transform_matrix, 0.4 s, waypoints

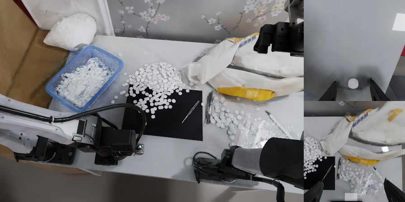R 277 -361 300, 46 1 -89, 0 -100 -1, 92. L 19 73 13, 1 -7 -100, -100 -8 0, 49. Camera -106 -81 704, 44 6 -90, 11 -99 -1
right matrix: 0.886 -0.002 0.464 0.277 -0.005 -1.000 0.006 -0.361 0.464 -0.007 -0.886 0.300; gripper: 0.092
left matrix: 0.075 -0.997 0.008 0.019 -0.995 -0.075 -0.068 0.073 0.068 -0.003 -0.998 0.013; gripper: 0.049

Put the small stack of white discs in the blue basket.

right matrix: 0.886 -0.001 0.464 0.277 -0.005 -1.000 0.006 -0.361 0.464 -0.007 -0.886 0.300
left matrix: 0.098 -0.995 0.010 0.020 -0.993 -0.098 -0.067 0.073 0.068 -0.003 -0.998 0.013; gripper: 0.009
